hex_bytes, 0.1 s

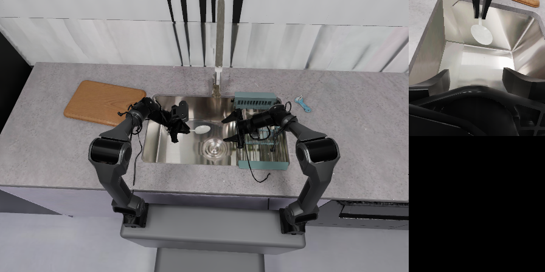R 80 874 508, -82 56 11, 0 -19 98, 74. L -83 883 517, 60 80 5, -6 -2 100, 8. Camera 1177, -1 87 48, 100 1 0

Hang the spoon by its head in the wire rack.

8187F68077F982D8472427DE7E28238157F582CFFF
